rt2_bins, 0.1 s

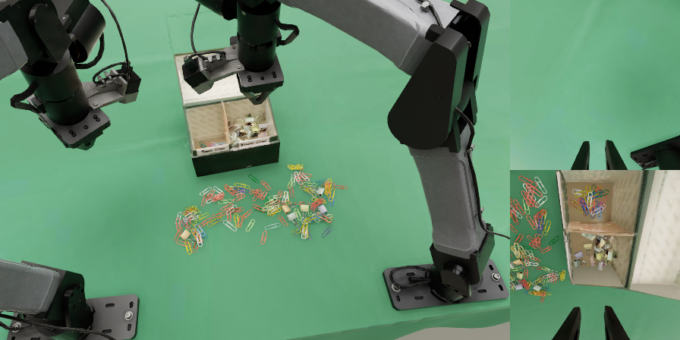R 312 -14 183, 16 1 -99, 98 12 16, 24. L 243 274 174, 18 17 -97, -72 -65 -25, 17. Camera -151 33 622, 56 -6 -82, -10 -99 0

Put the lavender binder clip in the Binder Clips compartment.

0 128 128 128 128 128 128 190 128 128 128 128 128 128 211
